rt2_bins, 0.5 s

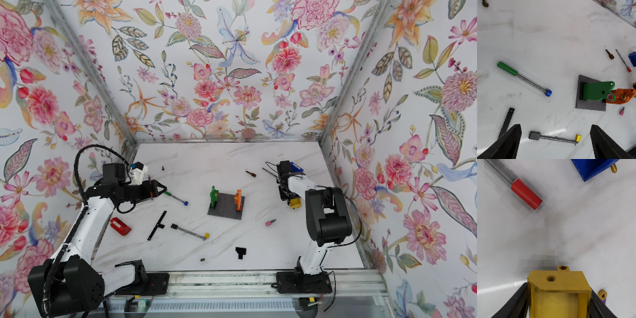R 360 -328 46, 27 -37 -89, 0 -92 38, 53. L 300 265 189, 50 -44 -75, -1 -87 50, 72. Camera -120 -61 901, 64 0 -77, -1 -100 0

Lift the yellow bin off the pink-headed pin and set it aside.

0 129 129 114 130 123 129 225 128 128 128 128 128 128 55
